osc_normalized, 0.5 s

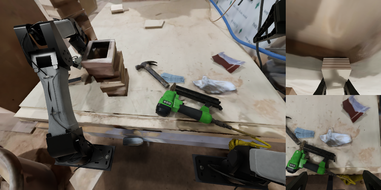R 280 -297 304, 45 0 -89, -2 -100 -1, 92. L 480 363 18, 7 -25 -97, 94 33 -2, 29. Camera -21 11 460, 56 9 -82, 10 -99 -5

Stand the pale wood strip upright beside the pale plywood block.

[0.000, 0.000, 0.000, 0.000, 0.000, 0.000, -1.00, -0.205, 0.111, 0.407, 0.215, 0.053, -0.186, 0.62]
